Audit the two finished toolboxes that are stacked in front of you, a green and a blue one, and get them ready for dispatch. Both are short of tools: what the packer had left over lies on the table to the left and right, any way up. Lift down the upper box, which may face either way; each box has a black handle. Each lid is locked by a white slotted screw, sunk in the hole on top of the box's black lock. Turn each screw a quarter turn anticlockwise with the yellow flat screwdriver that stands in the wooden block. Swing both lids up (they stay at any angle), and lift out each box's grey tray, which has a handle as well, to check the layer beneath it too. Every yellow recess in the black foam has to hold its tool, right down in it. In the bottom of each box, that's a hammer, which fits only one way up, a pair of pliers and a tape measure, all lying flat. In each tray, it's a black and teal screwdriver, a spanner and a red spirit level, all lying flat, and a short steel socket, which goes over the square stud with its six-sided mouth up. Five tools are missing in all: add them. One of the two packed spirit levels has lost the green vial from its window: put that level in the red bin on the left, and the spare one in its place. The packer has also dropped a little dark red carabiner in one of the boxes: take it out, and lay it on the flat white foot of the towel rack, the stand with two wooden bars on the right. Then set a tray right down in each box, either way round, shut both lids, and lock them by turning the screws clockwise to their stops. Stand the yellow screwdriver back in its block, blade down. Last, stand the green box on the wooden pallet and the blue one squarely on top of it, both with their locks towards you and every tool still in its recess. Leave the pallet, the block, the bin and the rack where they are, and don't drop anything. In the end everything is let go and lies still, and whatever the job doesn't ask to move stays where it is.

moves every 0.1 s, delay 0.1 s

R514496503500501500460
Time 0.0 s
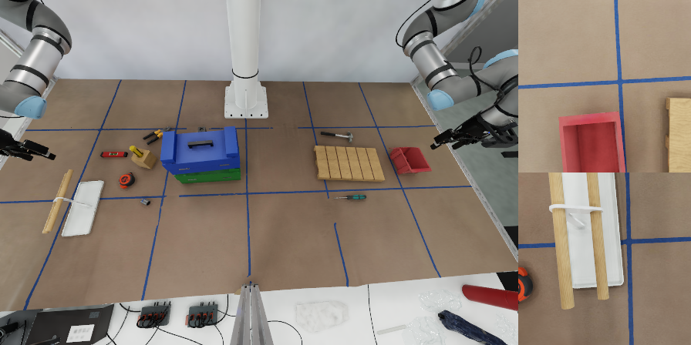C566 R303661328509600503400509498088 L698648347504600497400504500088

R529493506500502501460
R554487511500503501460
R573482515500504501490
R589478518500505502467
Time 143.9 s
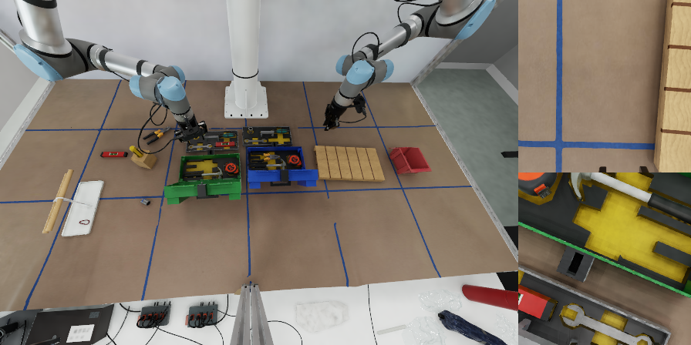C566 R429689376500600500409500459067 L597678396500600500506500400031

R411505563500569500500 L503498499
R411504563500569500500 L501498500
R413504561500567500500
R415504560500566500500
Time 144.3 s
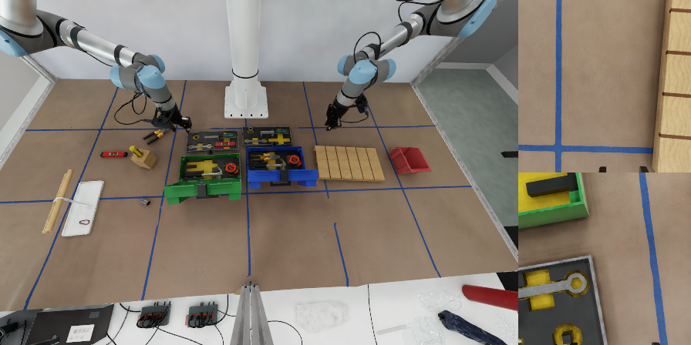C566 R407691391500600500401500515067 L598678395500600500506500400031

R429505550500555500500
R442507541500545500500
R461510527500530500500
R476514516500518500500
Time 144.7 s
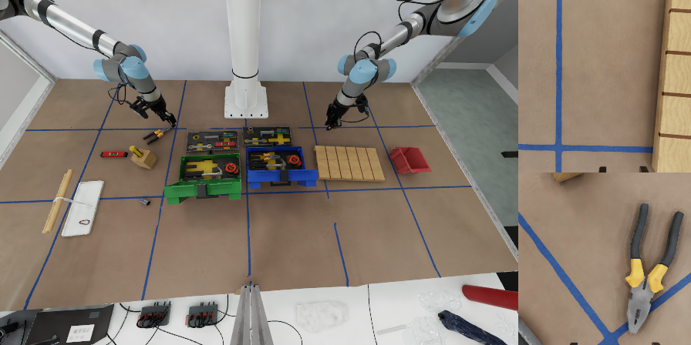C566 R388692405500600500422500562067 L598678395500600500506500400031

R487512508500510500500
R493510504500505500500
R496506502
R498503501
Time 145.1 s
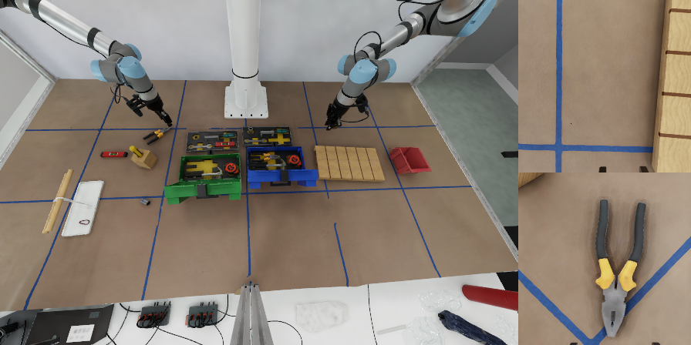C566 R385695407500600500427500568067 L598678395500600500506500400031

R498502500
R499501500
hold
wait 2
R492507491500503501483
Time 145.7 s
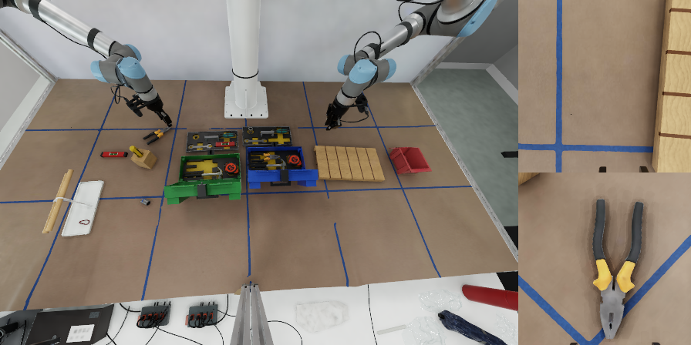C566 R385695407500600500428500569067 L598678395500600500506500400031

R484513482500506501483
R482518480500507500483
R484521480500507500490
R489522485500505500490
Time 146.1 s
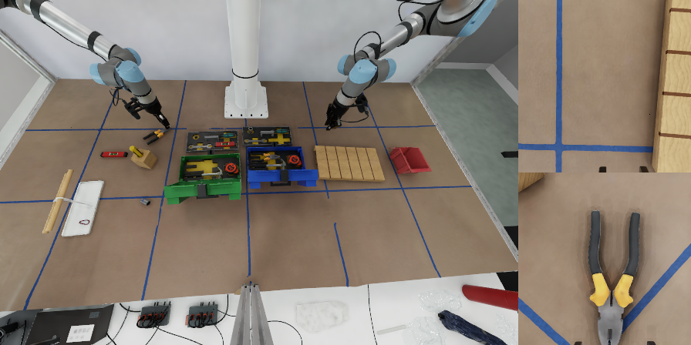C566 R382698404499600500430499571055 L598678395500600500506500400031

R494522490500504500500
R497517494
R500511497
R501506499
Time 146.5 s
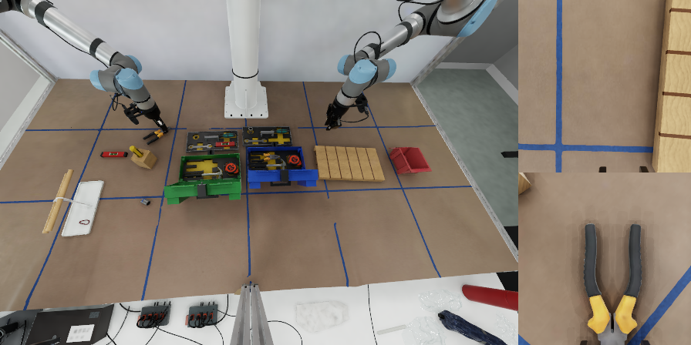C566 R379703401499600500433499574050 L598678395500600500506500400031

R502503499
R502501500
hold
hold
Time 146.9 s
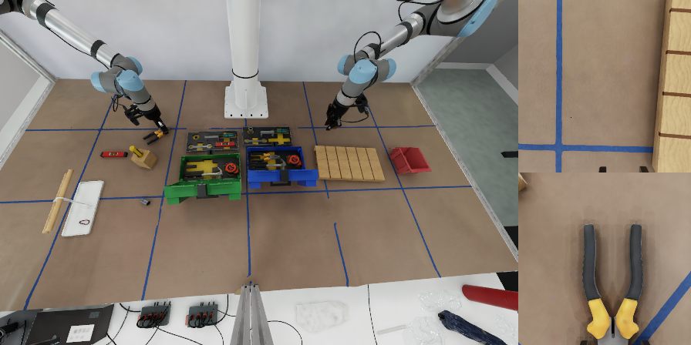C566 R379704401499600500433499574050 L598678395500600500506500400031

hold
hold
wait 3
R500500500500499500460
R500500500500499500460
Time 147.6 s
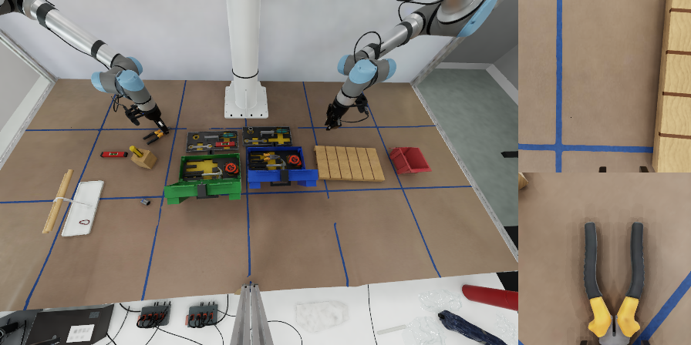C566 R380704401499600500433499574050 L598678395500600500506500400031

R500500500500500500460
hold
R500500500500500500460
R500500500500500500473
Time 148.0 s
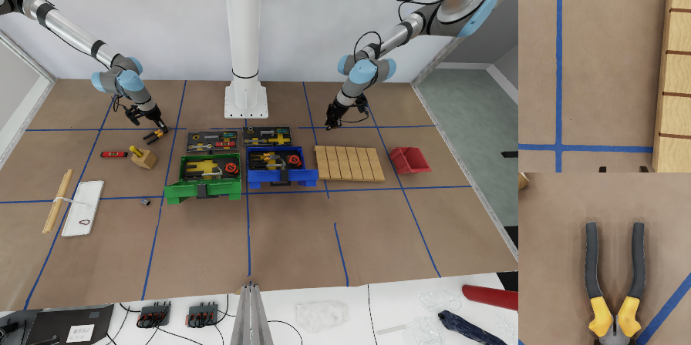C566 R380704401499600500433499574027 L598678395500600500506500400031

R500500500500500500473
R500500500500500500473
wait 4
R500493500
R500486500
R499472500500502500490
R498461499500504500490
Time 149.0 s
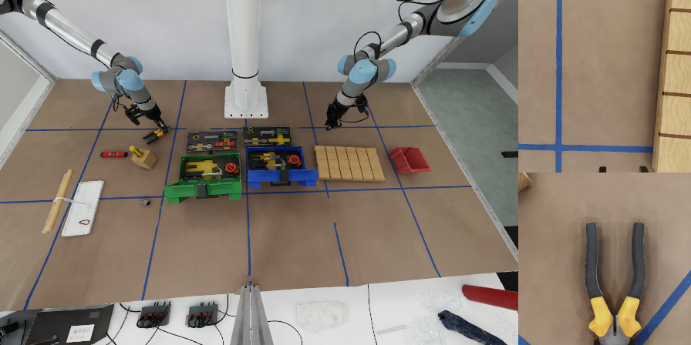C566 R380703401500600500433499574027 L598678395500600500506500400031

R506456494500507500490
R513455488500510500490
R533463473500514500490
R550471460500517500490
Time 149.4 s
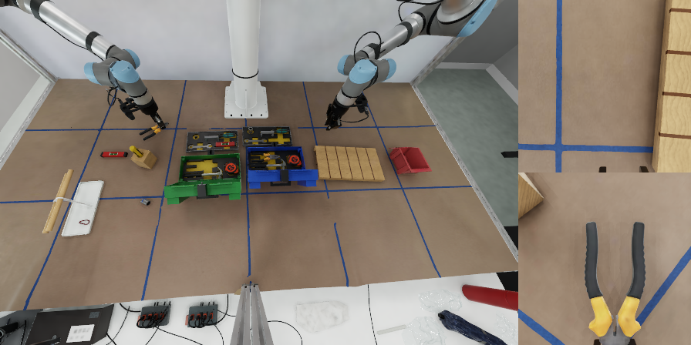C566 R381694400499600500437499577027 L598678395500600500506500400031

R566480448499519500490
R576486440499520500490
R582490436500520500490
R584494433500521500490
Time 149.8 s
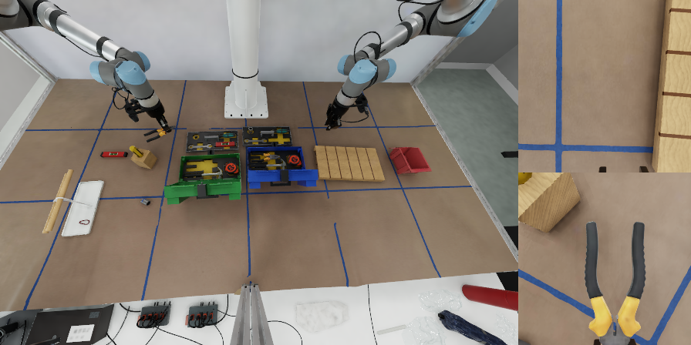C566 R396688389500600500449500586027 L598678395500600500506500400031

R586495432500521500490
R586495432500521500490
R587496431500521500490
R587496431500521500490
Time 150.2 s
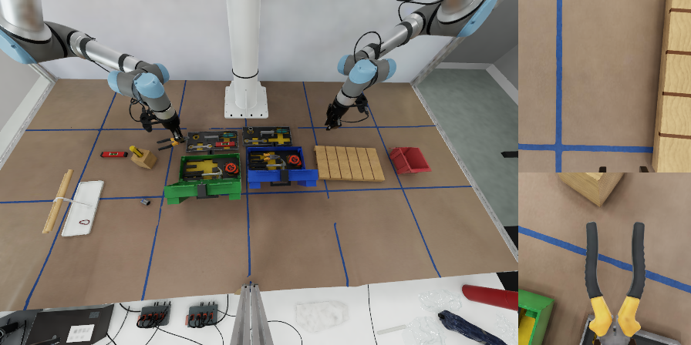C566 R416687373500600500464500593027 L598678395500600500506500400031

R585496433500520500490
R582496435500520500490
R569499445500517500490
R556502455500514500490
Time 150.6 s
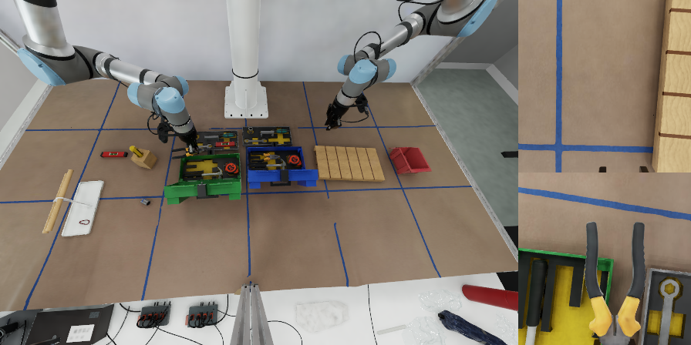C566 R437687357500600500481500598027 L598678395500600500506500400031

R537507470500509500490
R523512481500506500490
R512511490
R506508494
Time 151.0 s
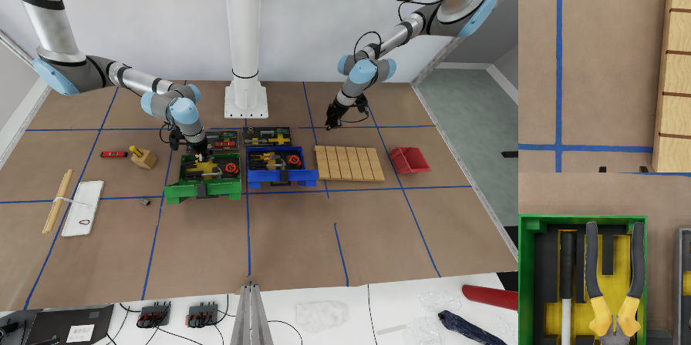C566 R448688349500600500489500599027 L598678395500600500506500400031

R502505497
R501503499
R500502499
hold
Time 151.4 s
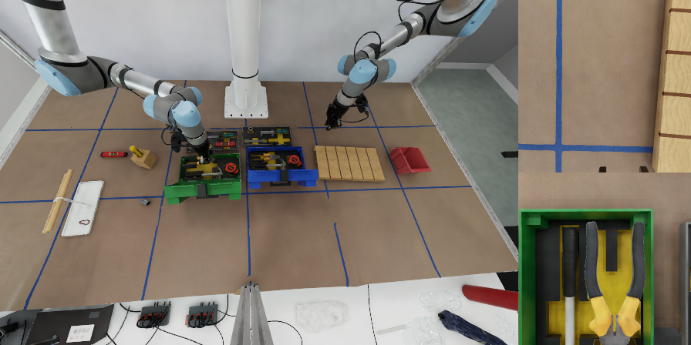C566 R449690348500600500491500600027 L598678395500600500506500400031

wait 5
R500502500
R500505500
R500507500
R500509500
R500510500
R500511500
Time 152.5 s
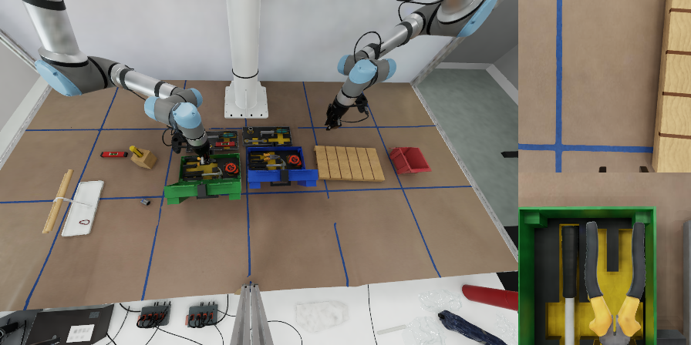C566 R449691348500600500491500600027 L598678395500600500506500400031

R499512501
R499513501
R499513501
R499513501
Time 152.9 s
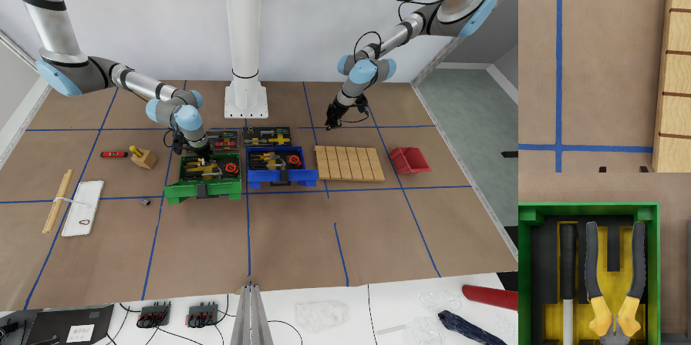C566 R449694348500600500491500600027 L598678395500600500506500400031

R499513500
R499513500
R499512500
R499512501
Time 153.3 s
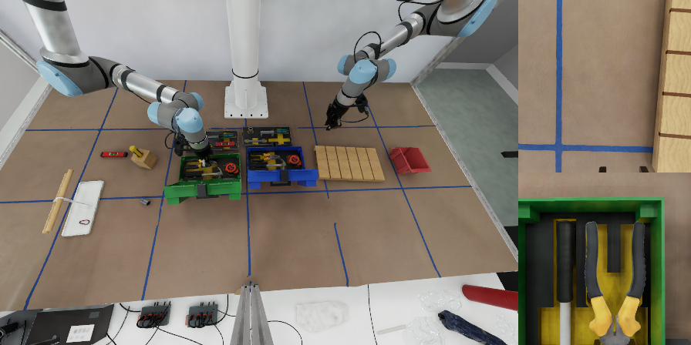C566 R449697348500600500491500600027 L598678395500600500506500400031

R499510501
R499509501
R499507501
R499506500
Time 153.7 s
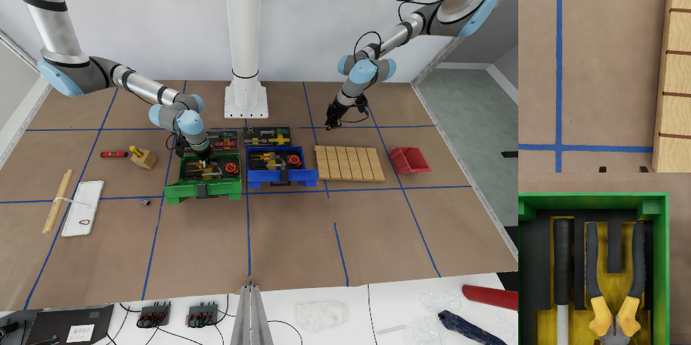C566 R449699348500600500491500600027 L598678395500600500506500400031

R499505500
R499505500
R499504501
R499504501
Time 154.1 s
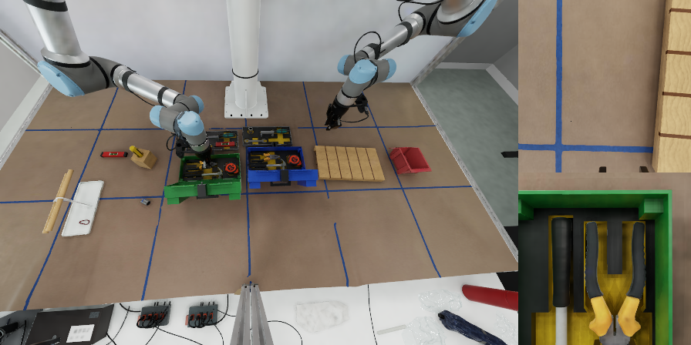C566 R449700348500600500491500600027 L598678395500600500506500400031

R499504501
R499504501
R499504500
R499504500
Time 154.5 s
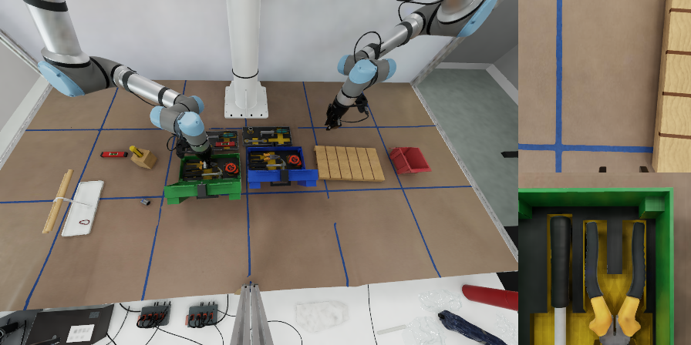C566 R449701348500600500491500600027 L598678395500600500506500400031

R499504500
R499503501
hold
hold
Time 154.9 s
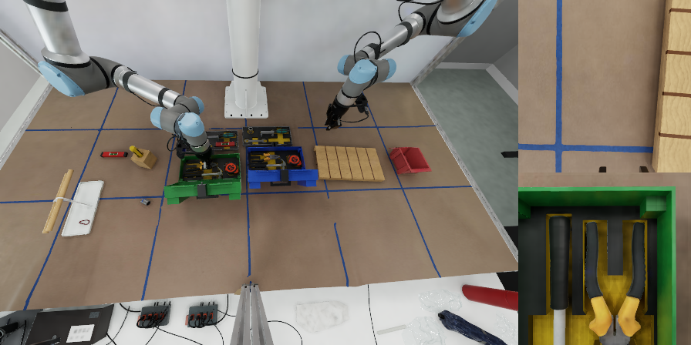C566 R449702348500600500491500600027 L598678395500600500506500400031

hold
hold
R499501500500499500514
R499500500500499500507
R500500500500499500507
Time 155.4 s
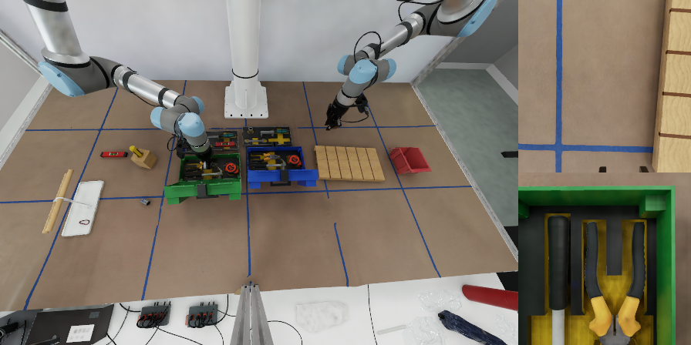C566 R449702348500600500491500600027 L598678395500600500506500400031

R500500500500499500507
R500500500500500500507
hold
hold
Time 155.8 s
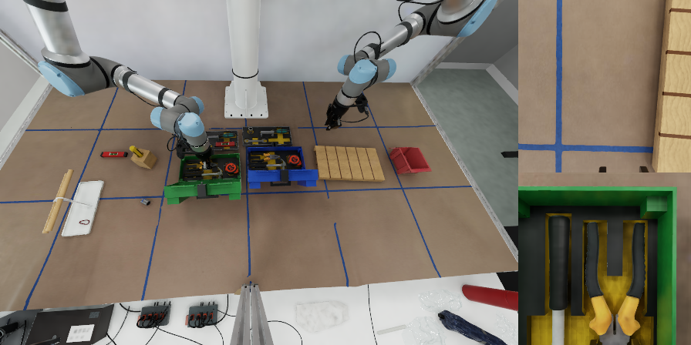C566 R449702348500600500490500599034 L598678395500600500506500400031

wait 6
R500489500
R500479500
R500464500
R500451499
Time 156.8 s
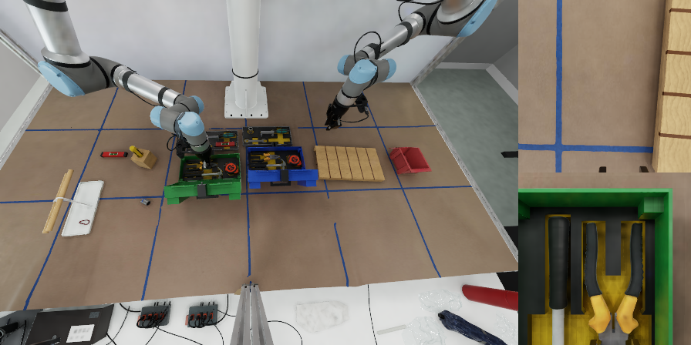C566 R449700348500600500490500600034 L598678395500600500506500400031

R500439499501501502500
R500430499501502503500
R497423497502505506500
R494419495503508508500
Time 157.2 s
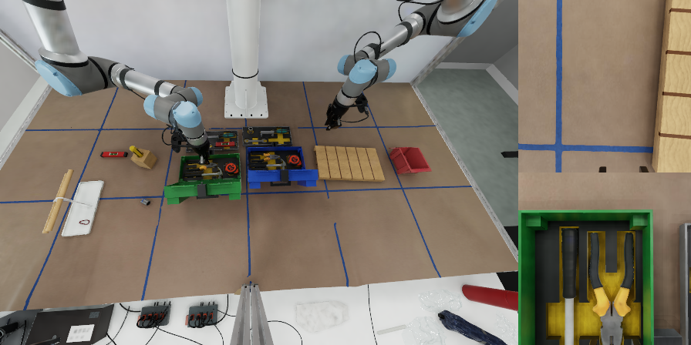C566 R449687348498600501491499600034 L598678395500600500506500400031

R477429480504511511500
R461439467504513513500
R444457452504514515500
R431472441504514516500
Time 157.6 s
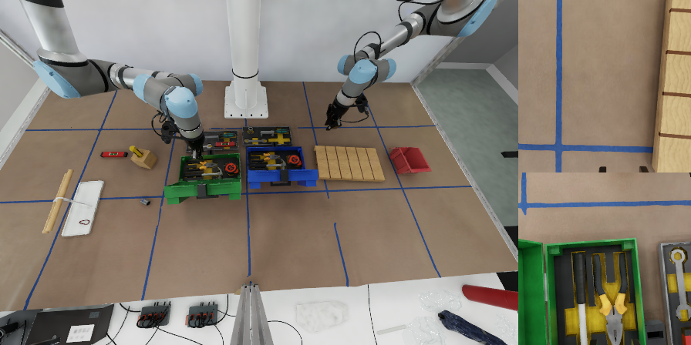C566 R444670344490599504500496600034 L598678395500600500506500400031

R423484433504515516500
R418491429504515516500
R416494427503515516500
R415496427503514516500
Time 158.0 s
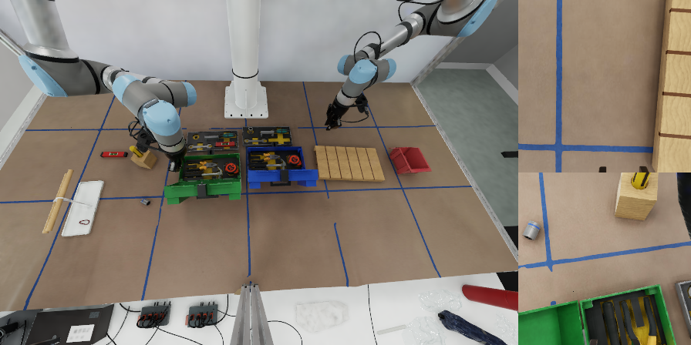C566 R427666329477597509513494599034 L598678395500600500506500400031

R414498426503514516500
R414499426503514516500
R419509431503515516500
R425520436503515517500
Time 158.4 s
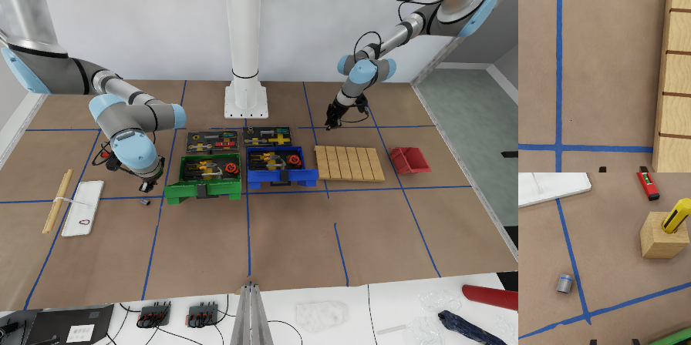C566 R406666311466593515525494597034 L598678395500600500506500400031

R443540452502514517500
R459558466502513516500
R475563480501511514500
R487564490500509512500
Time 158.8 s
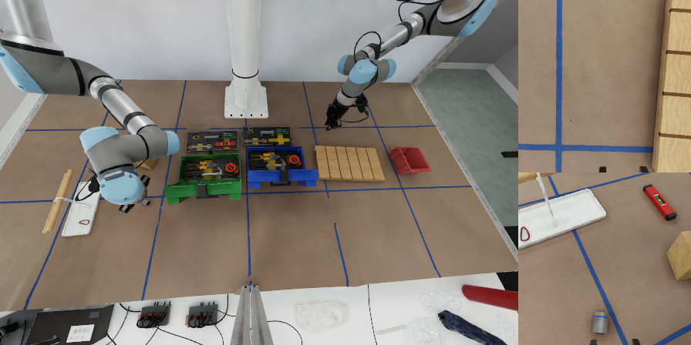C566 R391674298455587521537497593034 L598678395500600500506500400031

R494553496500506508500
R498541498500503505500
R500527499
R501516499
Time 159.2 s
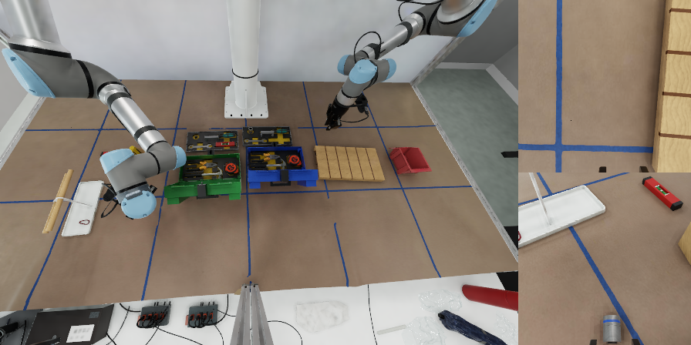C566 R389688296450583524543500590034 L598678395500600500506500400031

R501508500
R502503500
hold
hold
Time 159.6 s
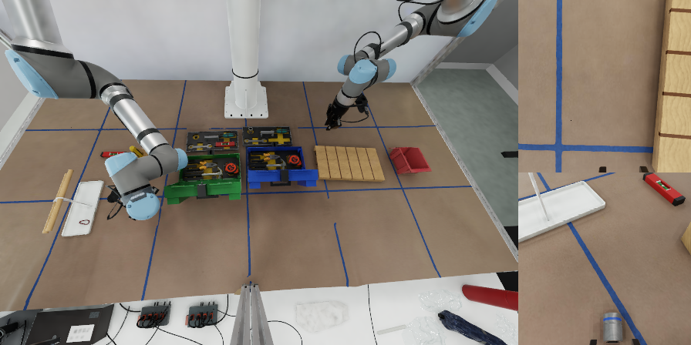C566 R389691296449583525543500590034 L598678395500600500506500400031

hold
hold
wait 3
R494509502500500500508
R489519505500500500508
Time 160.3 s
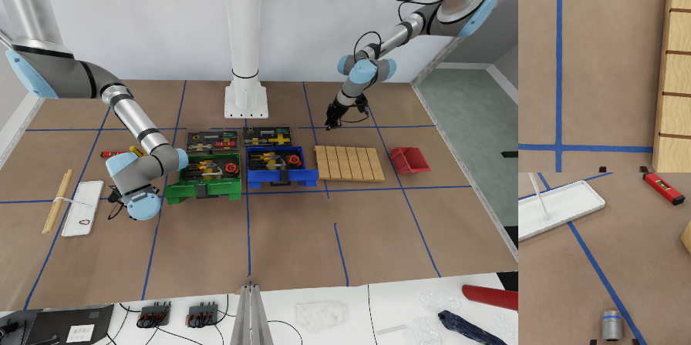C566 R389691296449583524543500590034 L598678395500600500506500400031

R486526506500500500508
R484530508500500500508
R486529507500500500505
R489526506
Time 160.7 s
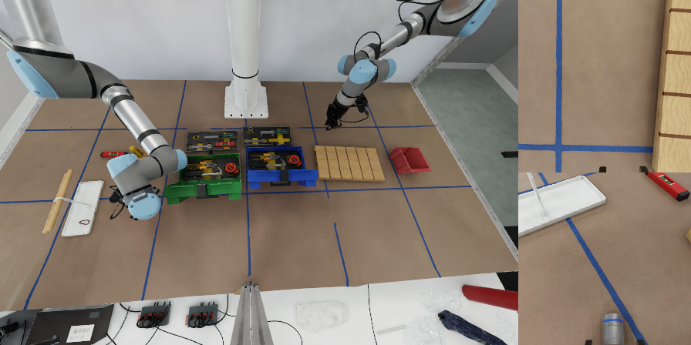C566 R387695297449583524543500590042 L598678395500600500506500400031

R491524504
R493522504
R494516503
R495511502
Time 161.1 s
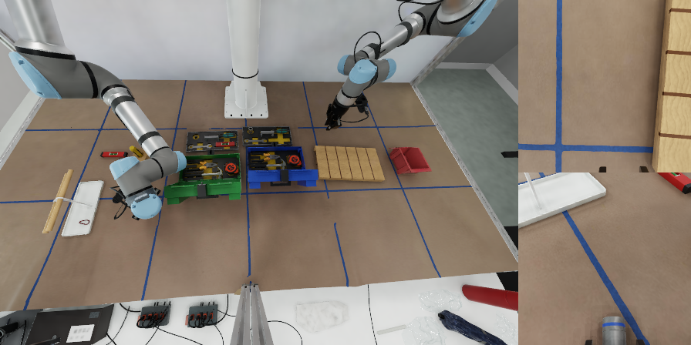C566 R385701298449583524543500590042 L598678395500600500506500400031

R496507502
R497505501
R498503501
R498503501
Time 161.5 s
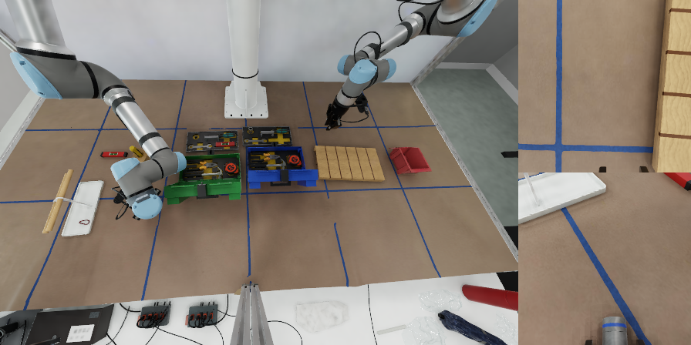C566 R384703298449583524543500590042 L598678395500600500506500400031

R498502501
R499501501
hold
hold
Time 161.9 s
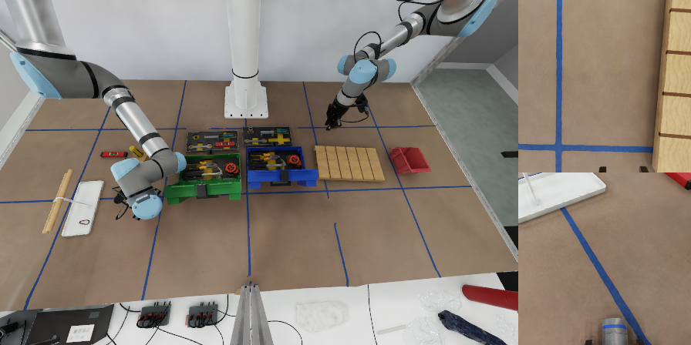C566 R384703298449583524543500590042 L598678395500600500506500400031

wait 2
R500499500500500500460
R500499500500500500460
R500499500500500500460
hold
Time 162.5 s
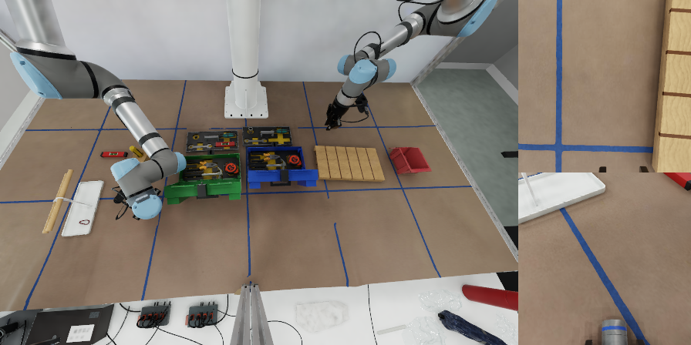C566 R384703299449583524543500590038 L598678395500600500506500400031

R500500499500500500467
R500500499500500500477
R500500499500500500477
R500500499500500500477
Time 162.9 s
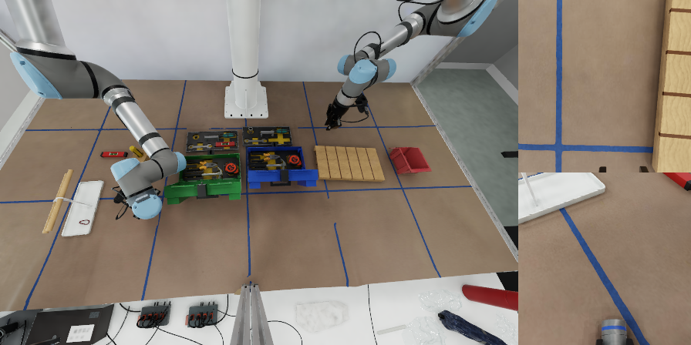C566 R384703299449583524543500590023 L598678395500600500506500400031

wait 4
R500493500
R500486500
R500476500
R499467500
R501458505496502499490
R503450510492503498490
